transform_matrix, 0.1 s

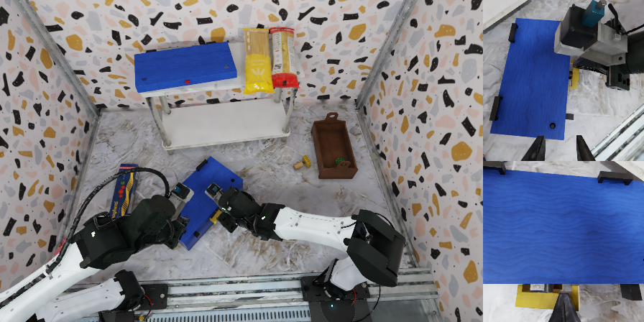R 235 28 108, 52 48 -71, 73 -68 8, 0. L 159 131 227, 51 -39 -77, -60 -80 1, 29. Camera -121 -12 949, 53 -3 -85, -5 -100 0
right matrix: 0.443 0.733 0.516 0.235 0.561 -0.676 0.478 0.028 0.699 0.077 -0.711 0.108; gripper: 0.000
left matrix: 0.620 -0.596 0.510 0.159 -0.454 -0.803 -0.386 0.131 0.639 0.008 -0.769 0.227; gripper: 0.029

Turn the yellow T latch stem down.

right matrix: 0.454 0.752 0.479 0.236 0.536 -0.659 0.527 0.023 0.712 0.017 -0.702 0.104
left matrix: 0.621 -0.595 0.510 0.159 -0.453 -0.803 -0.386 0.131 0.640 0.009 -0.768 0.227; gripper: 0.030
